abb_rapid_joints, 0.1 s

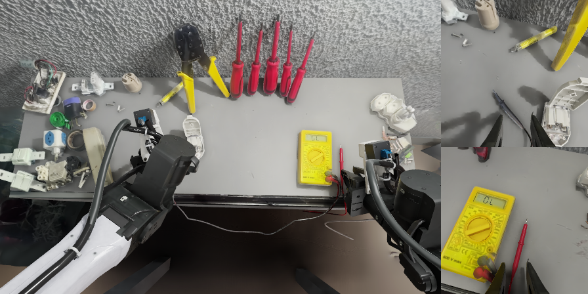R joints 13 88 35 4 -1 -3, 356 -219 49, 64 18 -75, 28 -96 1, 21. L joints -29 100 52 -9 -28 -37, 388 189 62, 66 18 -73, 29 -96 2, 29. Camera 259 38 622, 23 5 -97, 7 -100 -3
T_ROB_R: MoveAbsJ [13.5,87.9,35.0,4.2,-0.7,-2.7], vmax, fine, tool0;
T_ROB_R: g_MoveTo 21.1;
T_ROB_L: MoveAbsJ [-28.8,100.0,52.4,-9.1,-28.2,-37.3], vmax, fine, tool0;
T_ROB_L: g_MoveTo 28.8;

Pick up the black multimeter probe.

T_ROB_R: MoveAbsJ [13.1,87.1,35.1,5.4,-2.2,-2.6], vmax, fine, tool0;
T_ROB_R: g_MoveTo 19.7;
T_ROB_L: MoveAbsJ [-31.6,107.3,63.5,-22.7,-38.6,-55.7], vmax, fine, tool0;
T_ROB_L: g_MoveTo 28.4;
